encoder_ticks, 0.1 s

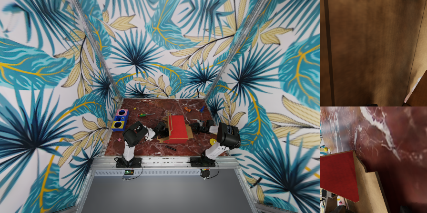R joints -21 99 33 -3 -57 27, 310 -271 32, 48 71 -51, -32 -41 -86, 53. L joints -46 111 44 25 28 -66, 240 -57 13, 11 -78 -61, 8 -61 79, 0. Camera -105 62 890, 63 -2 -78, -1 -100 2
1812,3171,2429,2018,1402,2353,53,1528,3307,2543,2328,2362,1298,0

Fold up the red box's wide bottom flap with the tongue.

1808,3126,2396,2098,1417,2441,53,1527,3308,2541,2295,2345,1290,0
